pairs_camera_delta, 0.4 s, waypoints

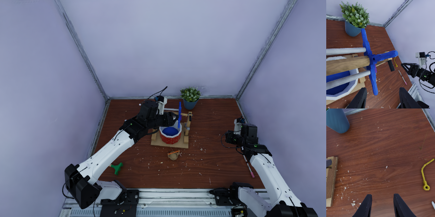R 392 155 813, 3 -8 100, 97 25 -1, 35. L 51 44 708, 72 -12 68, 68 -7 -73, 50. Camera 895, -3 -64 -77

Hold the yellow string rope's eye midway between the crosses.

R: position x=+114 y=+87 z=+48 rotation rx=-0.4 ry=+5.6 rz=-8.7 grip=+1 | L: position x=+0 y=+0 z=+0 rotation rx=-0.1 ry=+0.0 rz=+0.0 grip=-1
